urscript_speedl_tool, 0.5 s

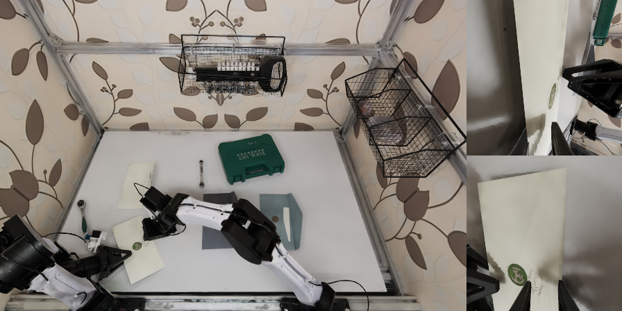R -284 865 345, -57 81 -11, 71 56 44, 26. L -347 866 280, 75 49 44, 41 -87 27, 18. Camera 887, 0 78 63, 100 0 0

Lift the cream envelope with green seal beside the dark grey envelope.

speedl(in_tool([-0.004, -0.005, -0.064, -0.17, 0.01, 0.02]), a=5) # right
rq_move(184) # right
speedl(in_tool([0.000, 0.039, -0.007, -0.01, 0.00, 0.01]), a=5) # left
rq_move(255) # left
